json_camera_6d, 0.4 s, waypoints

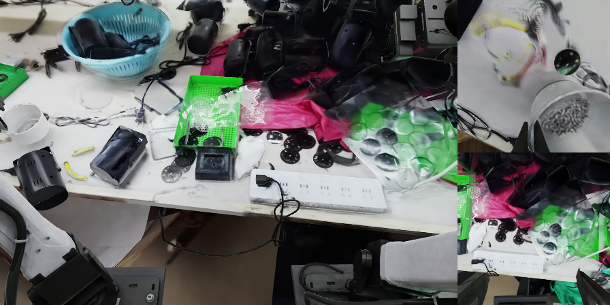R 284 -144 431, 1 15 99, 100 1 -1, 92. L -514 -58 651, -4 37 93, 86 -46 22, 4. Camera 565, 0 -59 -81
{"right": {"position": [0.284, -0.144, 0.431], "rotation": [0.008, -0.989, 0.147, 1.000, 0.006, -0.010], "gripper": 0.092}, "left": {"position": [-0.514, -0.058, 0.651], "rotation": [-0.512, -0.807, 0.293, 0.858, -0.463, 0.224], "gripper": 0.004}}

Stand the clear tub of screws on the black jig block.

{"right": {"position": [0.252, -0.131, 0.432], "rotation": [0.005, -0.989, 0.146, 1.000, 0.003, -0.010], "gripper": 0.081}, "left": {"position": [-0.477, -0.089, 0.603], "rotation": [-0.494, -0.839, 0.229, 0.865, -0.448, 0.226], "gripper": 0.000}}
